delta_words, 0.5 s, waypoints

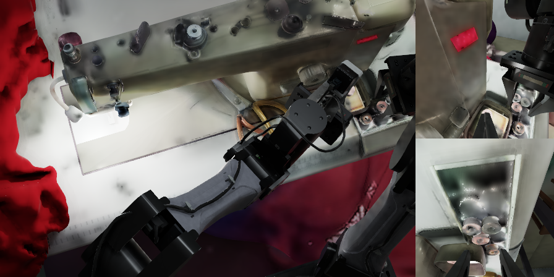R 318 955 351, -24 97 -8, 21 -3 -98, 36. L 229 895 359, 65 29 70, 73 -1 -68, 0. Camera 989, 0 96 29, 100 0 0

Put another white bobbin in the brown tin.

R right 2 down 16 away 4 tipaway 1 tipright 1 open 1 L left 1 down 6 near 1 tipnear 1 tipleft 1
